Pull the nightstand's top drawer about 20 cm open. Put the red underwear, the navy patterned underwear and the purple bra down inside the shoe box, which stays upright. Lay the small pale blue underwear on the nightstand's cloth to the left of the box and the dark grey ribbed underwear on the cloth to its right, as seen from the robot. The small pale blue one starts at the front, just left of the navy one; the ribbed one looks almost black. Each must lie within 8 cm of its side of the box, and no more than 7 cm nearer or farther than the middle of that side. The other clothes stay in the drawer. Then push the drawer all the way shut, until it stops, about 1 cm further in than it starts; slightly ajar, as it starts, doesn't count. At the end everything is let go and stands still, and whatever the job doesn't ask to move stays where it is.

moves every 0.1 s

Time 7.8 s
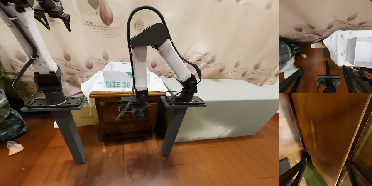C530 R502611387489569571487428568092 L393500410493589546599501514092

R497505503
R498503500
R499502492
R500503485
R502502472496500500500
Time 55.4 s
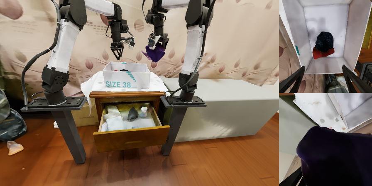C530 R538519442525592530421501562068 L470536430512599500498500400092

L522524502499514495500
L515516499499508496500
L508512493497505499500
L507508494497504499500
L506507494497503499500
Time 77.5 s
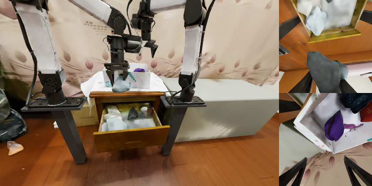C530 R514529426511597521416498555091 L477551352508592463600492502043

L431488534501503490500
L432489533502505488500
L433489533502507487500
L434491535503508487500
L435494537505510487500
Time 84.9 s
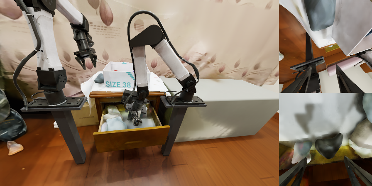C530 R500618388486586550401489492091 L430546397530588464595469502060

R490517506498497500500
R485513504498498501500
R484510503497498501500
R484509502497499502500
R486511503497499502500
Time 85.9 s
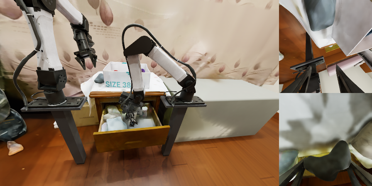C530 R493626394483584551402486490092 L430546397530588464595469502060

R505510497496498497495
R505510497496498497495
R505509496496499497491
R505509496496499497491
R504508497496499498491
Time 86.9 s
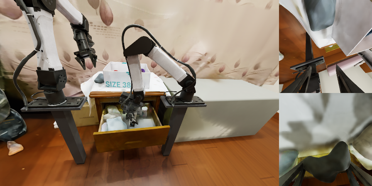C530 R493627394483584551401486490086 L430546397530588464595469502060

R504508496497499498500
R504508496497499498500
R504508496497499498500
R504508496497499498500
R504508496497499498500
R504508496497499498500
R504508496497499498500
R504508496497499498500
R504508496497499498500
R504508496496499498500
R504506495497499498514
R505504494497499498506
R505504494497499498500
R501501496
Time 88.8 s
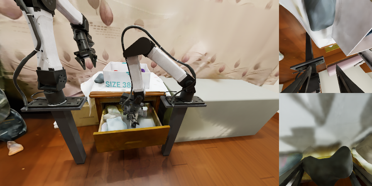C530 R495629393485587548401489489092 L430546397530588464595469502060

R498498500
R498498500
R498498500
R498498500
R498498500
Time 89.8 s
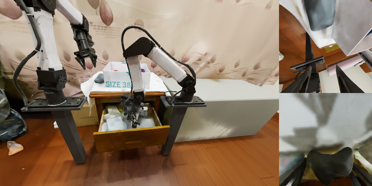C530 R498630392490588547401494490092 L430546397530588464595469502060

R495498503501510496500
R487496505503511500500
R485495504503509503500
R487495503503506504500
R490496502503503504495
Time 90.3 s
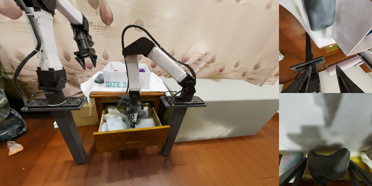C530 R498630393499588547400500500091 L430546397530588464595469502060

R490496502503502503495
R491496502502501503493
R490496501502501503495
R492497501
R493497501
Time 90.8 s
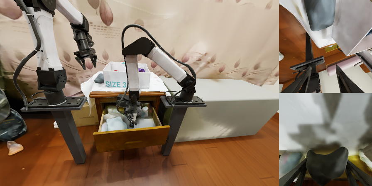C530 R497629393498588548400498501083 L430546397530588464595468502060

R496498501
R498499501
R498499500500500500495
R498499500500500500495
R498499500500500500493
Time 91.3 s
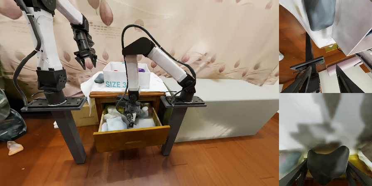C530 R496629393498587549400497501077 L430546397530588464595468502060

R499499500500500500495
hold
hold
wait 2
R500499500500500500495
R499499500500500501495
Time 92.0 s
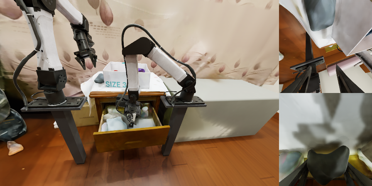C530 R496629393498587549400498501072 L430546397530588464595468502060

R499499500500500501491
R500500500500500500491
R501500500500500500491
R501500500500500500491
R501500500500500500495
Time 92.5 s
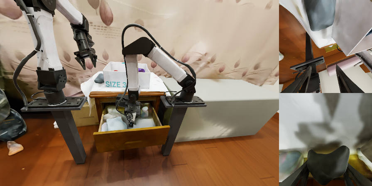C530 R496629393498587549400497501068 L430546397530588464595468502060

R501500500500500500495
R501500500500500500495
R501500500500500500506
hold
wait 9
R502491494
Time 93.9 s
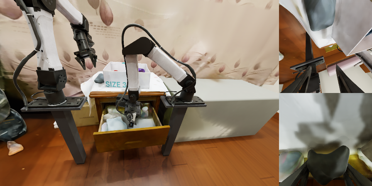C530 R496629393498587549400497501068 L430546397530588464595468502060

R503482488
R504474480498501500500
R504470477497503501500
R509466468489508502500
R513463459482512504500
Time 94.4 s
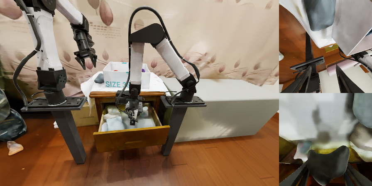C530 R499615385500589545400499503068 L430546397530588464595468502060

R515461451475516506500
R514462445472518507500
R515460446472525507500
R515458449473530506500
R512458459478538506500
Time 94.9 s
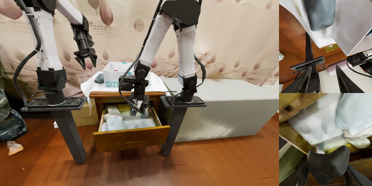C530 R506595368501598520404495529068 L430546397530588464595468502060

R509459468482543506500
R508460477486547505500
R504459482489548505500
R502457489491549506500
R501455495493549507500
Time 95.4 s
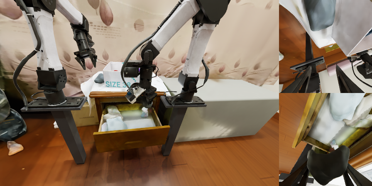C530 R513577363504600509434496575068 L430546397530588464595468502060

R508455506494550506500
R512455515495550506500
R517455522496550506500
R519454525497549506500
R519456527496548505500
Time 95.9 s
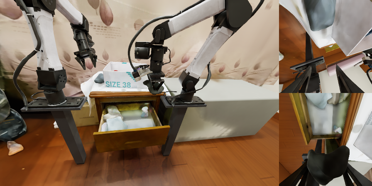C530 R524561370504600506485495599068 L430546397530588464595468502060

R518459527495546505500
R515466527494545505500
R514471526493544504500
R512476525491543503500
R511479525489542503500
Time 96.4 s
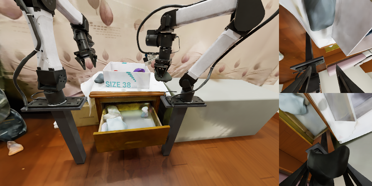C530 R537547384504600499552499586068 L430546397530588464595468502060

R509483525488541504500
R508487525487541504500
R508490525485541504500
R507491526485541504500
R505493527485541504500
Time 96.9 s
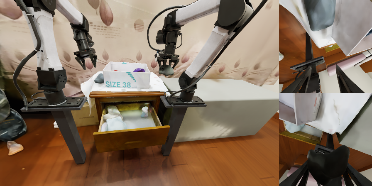C530 R544544394498599484590509543068 L430546397530588464595468502060

R505494527485541504500
R504496529485541505500
R503497531486542505500
R499502535485542504500
R497505538484543504500
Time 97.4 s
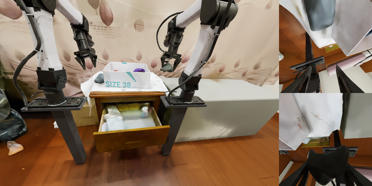C530 R549544405485595472599512488068 L430546397530588464595468502060

R490516543484542504500
R484523547484540504500
R476531548485534504500
R472536546486529504500
R471535541488524504500
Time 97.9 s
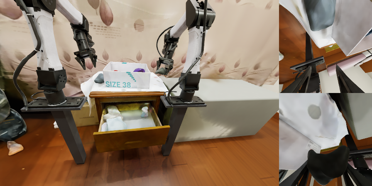C530 R544557422472590466585507448068 L430546397530588464595468502060

R472533536488521504500
R476528524491515504500
R480525515493510504500
R484521507495506504500
R486523504495504504500
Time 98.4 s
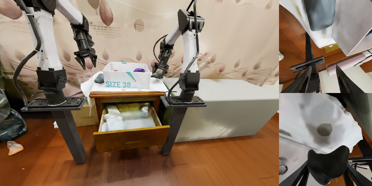C530 R538567430466588467577506436068 L430546397530588464595468502060

R489518500495503503500
R492514496493502503500
R494510494493502502500
R494509495494502503500
R495509495494502503500
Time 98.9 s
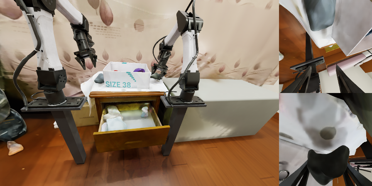C530 R537569431465588467576506435068 L430546397530588464595468502060

R495509495494501503500
R496508496495501502500
R497504497497501501500
R498501499
hold
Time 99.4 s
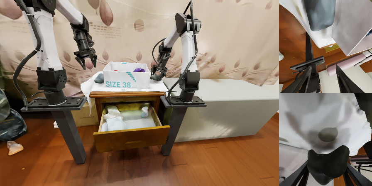C530 R536571430463586464575504434068 L430546397530588464595468502060

hold
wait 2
R500503499 L507501491505504502500
R500506500 L515502482510507504500
R501506500500500500519 L529503465518513509500
R501504500500500500519 L537504454524517513500
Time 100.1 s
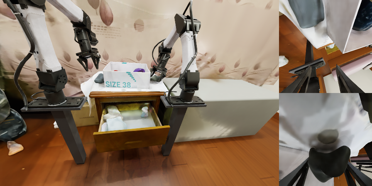C530 R535572429463585463575504434081 L438547389524594474595472485060

R503493502500500500510 L541506446527518516500
R505485505 L539508446528515518500
R508477509 L537512449529512520500
R509472518506499501500 L536514453532509520500
R515462523511499501500 L535520458534509519495
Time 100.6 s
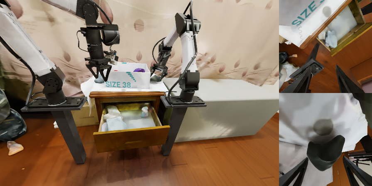C530 R536567428463583458575500434086 L459549360502600505581501442059

R521454525514499501500 L536524462535509518495
R527441523522500498500 L539529466534511516491
R530431520528499494500 L547529466532515511491
R528435513527499491500 L549533464528518509491
R526446510524499490500 L549537462524521509491
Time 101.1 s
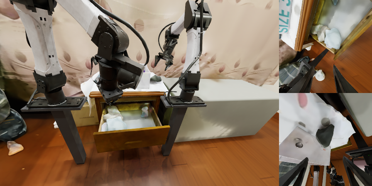C530 R543548432465591476574511434086 L473565339482590541555544429044

R520468507516500492500 L547541461521523510491
R516481507510500494500 L546544460519525511491
R513487507507500496500 L538554470517523511491
R511488507507500497500 L533563479515522510491
R511487508507500497500 L523569494513518508491
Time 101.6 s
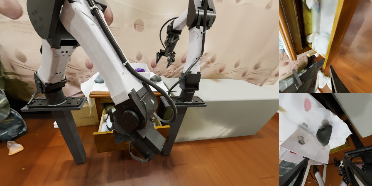C530 R545544432468593481575512435086 L487588324481577561525564428027

R510487508507500497500 L519573502510516505491
R508488507507500498500 L513559506508513504491
R505491504505499499500 L511545506507511503491
R503495502 L510524504506509501492
L510511502504507499493
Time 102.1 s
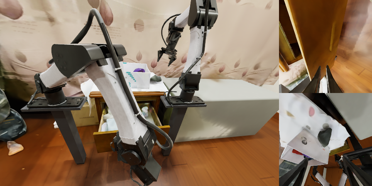C530 R547541434470594486575515436086 L489608325483572567514569429010

L509505502504506499495
L508504501503505499495
L508505501503505499500
L506505502504504499500
L504505502503504499500
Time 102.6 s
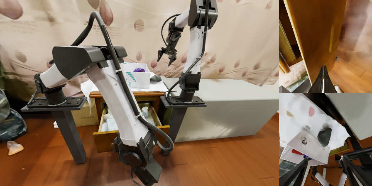C530 R547541434470594486575515436086 L491609325485571569513570430000

L502503501502502500500
hold
hold
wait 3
L497501509
L496503518
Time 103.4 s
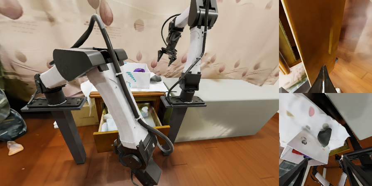C530 R547541434470594486575515436086 L491610325488571570512571430000

L493503527
L492500534
L494495542
L496490548
L493487560
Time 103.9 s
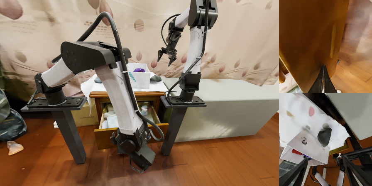C530 R547541434470594486575515436086 L488614336487573567512568428000

L491486569504500501500
L490485572505502501500
L490485571506503501500
L489484570506503502500
L489484569506503503500
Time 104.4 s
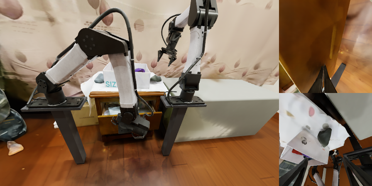C530 R547541434470594486575515436086 L484615360487574566515567428000

L488483567505503503500
L488483566505503503500
L490483553505503504500
L492483542506503504500
L494483533506503503500
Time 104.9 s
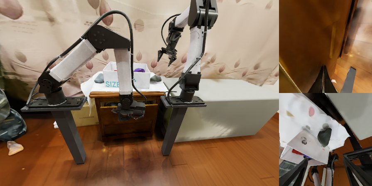C530 R547541434470594486575515436086 L481614379486573566512568427000

L495484529505502501500
L495484529505501500500
L495484529505500499500
L496484523505499499500
L497484517504499499500
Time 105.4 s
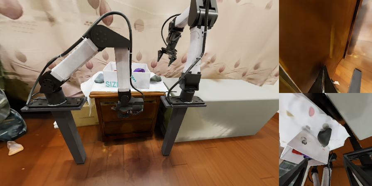C530 R547541434470594486575515436086 L480614385487573567509568427000

L498484513504499499500
L499484512504498498500
L499484512504498497500
L499484512505497497500
L500487511505498498500
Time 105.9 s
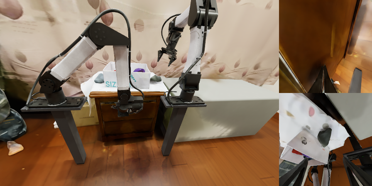C530 R547541434470594486575515436086 L479613385487574566509567427000

L500490511505498499500
L499490511505498499500
L500490510505498499500
L499490510506498499500
L500490510506498499500
L499490510506499499500
L500490510506499499500
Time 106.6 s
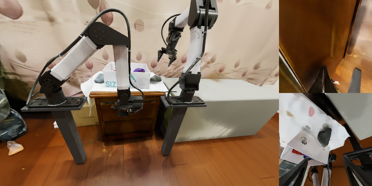C530 R547541434470594486575515436086 L480613385488574566510567426000

L499490510506499500500
L499491510506498500500
L500491510506498500500
L500491510506499500500
L500491510506499500500
L499491510506499500500
L501489499506498500500
L504486487506498500500
L506480473506499499514
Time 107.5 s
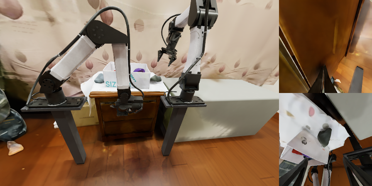C530 R547541434470594486575515436086 L478611385484572568508569428000

L511480461503499495514
L510471447499499492540
L505463440496498490540
L503467446495496489540
L499478453494495490540
